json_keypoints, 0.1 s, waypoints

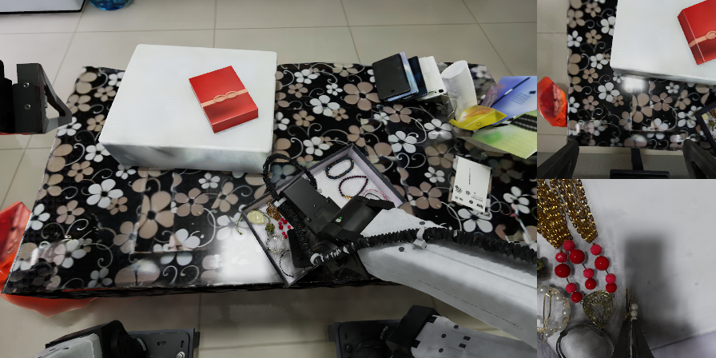R 178 -97 17, 19 2 -98, 15 -99 0, 3. L 273 280 313, 45 1 -89, 4 -100 1, 94. Camera 52 0 566, 46 -3 -89, -4 -100 2
{"right": {"points": [155.9, -99.5, 134.9, 176.6, -85.3, 17.0, 180.1, -108.0, 17.1]}, "left": {"points": [218.3, 278.2, 420.0, 275.1, 222.8, 313.4, 270.5, 336.7, 312.7]}}

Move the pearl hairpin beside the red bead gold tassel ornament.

{"right": {"points": [158.4, -97.4, 133.2, 179.7, -84.1, 15.5, 182.9, -103.8, 15.5]}, "left": {"points": [218.1, 278.2, 420.0, 274.9, 222.8, 313.5, 270.4, 336.7, 312.9]}}
